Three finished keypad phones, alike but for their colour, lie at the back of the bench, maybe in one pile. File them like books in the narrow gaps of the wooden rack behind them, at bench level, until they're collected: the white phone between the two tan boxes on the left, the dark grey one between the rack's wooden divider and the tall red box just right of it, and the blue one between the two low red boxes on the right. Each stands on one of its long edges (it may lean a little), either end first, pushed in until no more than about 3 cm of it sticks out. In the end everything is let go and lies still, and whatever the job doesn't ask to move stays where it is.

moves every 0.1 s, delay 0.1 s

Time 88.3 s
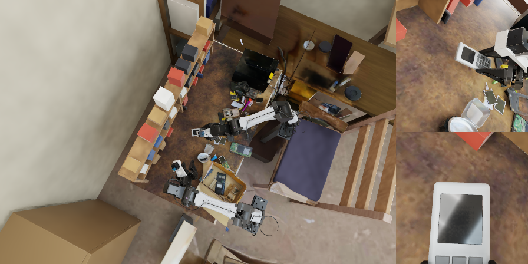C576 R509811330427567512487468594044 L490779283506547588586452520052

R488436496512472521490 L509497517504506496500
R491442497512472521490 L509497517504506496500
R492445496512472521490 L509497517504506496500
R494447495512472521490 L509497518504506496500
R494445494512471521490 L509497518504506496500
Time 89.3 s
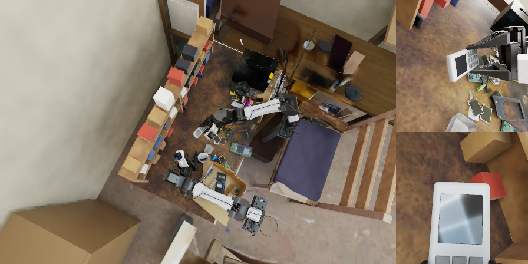C576 R508801334419555479444439557044 L495779294519542589585448506052

R495449494512471520490 L509496517504506496500
R496455495511472518490 L509496517504506496500
R497462495511472516490 L510497517504506495500
R498469496510474514490 L509498517504506496500
R499475497510476512490 L507498518504506496500
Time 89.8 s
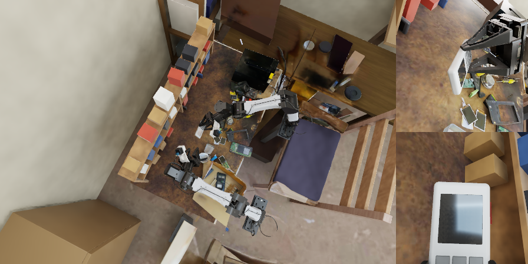C576 R507796335422550462438427529044 L497779300525538589585447499052

R497476498508479511490 L507503520503504495500
R496475498507483511490 L509507522501503494500
R495473498504488511490 L512509528500502495500
R495472497503492512490 L513511532500501497500
R495474497501494510490 L509512525
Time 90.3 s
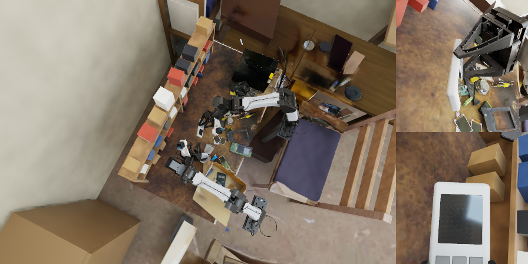C576 R506793336427550453439421510044 L500780308530536588583445494052

R495475498500496509490 L504514521
R495475498499496509490 L499512517499497501500
R495475498499497508490 L498514515499497501500
R495475498499497508490 L498514513498497501500
R495475499499497508490 L499511513
